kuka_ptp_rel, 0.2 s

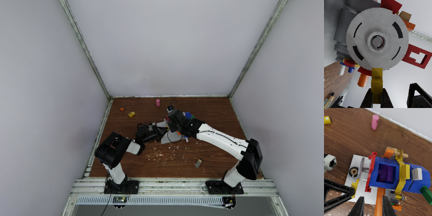R joints 51 94 82 -38 27 14, 331 -12 222, 71 17 -69, 38 -91 17, 26. L joints -27 100 28 65 35 -106, 322 35 137, 47 -88 -10, 34 7 94, 13. Camera -130 49 910, 64 2 -77, 0 -100 -2

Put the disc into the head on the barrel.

R: GRIP(26.0)
L: PTP_REL {A1 -0.87, A2 1.00, A3 0.60, A4 0.69, A5 -1.17, A6 -0.01}
L: GRIP(0.4)
